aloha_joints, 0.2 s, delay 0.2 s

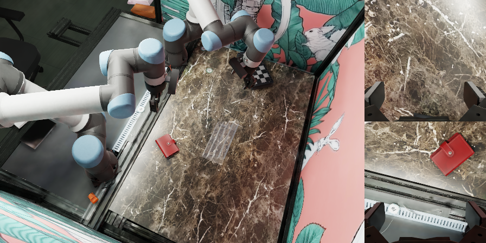R joints -204 -116 117 -90 -89 17, 167 -87 292, -2 0 -100, 31 -95 -1, 85. L joints -156 -92 113 -104 -93 88, 413 236 189, -14 3 -99, -84 53 14, 85. Camera 488 -523 1135, -20 42 -89, 90 44 0
[-2.718, -1.599, 1.977, -1.811, -1.621, 1.530, 1.00, -3.566, -2.031, 2.043, -1.568, -1.554, 0.292, 1.00]

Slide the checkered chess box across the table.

[-2.337, -1.362, 1.898, -1.984, -1.635, 2.093, 1.00, -3.566, -2.031, 2.043, -1.568, -1.554, 0.292, 1.00]
